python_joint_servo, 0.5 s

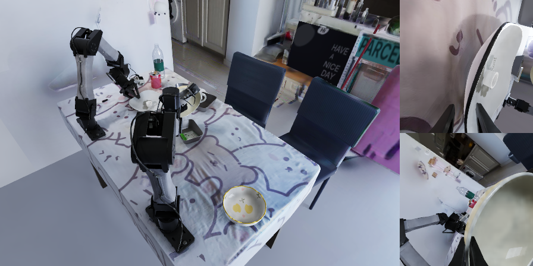R joints 48 81 40 38 -4 55, 290 10 242, 62 78 -8, 40 -40 -82, 6. L joints 34 114 64 -59 48 26, 288 382 30, 22 -73 -64, 19 -61 77, 29. Camera -189 -709 791, 48 57 -67, 76 -65 0
right.servo_j([0.832, 1.421, 0.698, 0.659, -0.064, 0.953])
right.gripper.move(0.006)
left.servo_j([0.600, 1.993, 1.118, -1.028, 0.833, 0.451])
left.gripper.move(0.029)

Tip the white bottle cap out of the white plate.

right.servo_j([0.922, 1.550, 1.173, -0.143, 0.142, 0.839])
right.gripper.move(0.000)
left.servo_j([0.600, 1.993, 1.118, -1.030, 0.843, 0.450])
left.gripper.move(0.000)
